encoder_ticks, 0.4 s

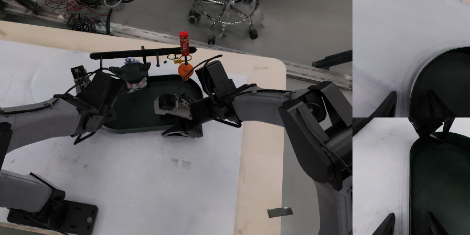R joints 42 124 72 -5 -47 -50, 263 95 27, -21 79 -57, 97 26 0, 45. L joints -21 80 29 -15 -26 -47, 276 290 27, 49 29 -82, 51 -86 0, 45. Camera -87 7 827, 43 7 -90, 17 -99 0
2524,3462,2864,1992,1517,1485,45,1807,2962,2382,1873,1753,1518,45

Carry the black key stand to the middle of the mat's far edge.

2524,3463,2861,1996,1520,1485,41,1807,2964,2382,1873,1757,1518,41
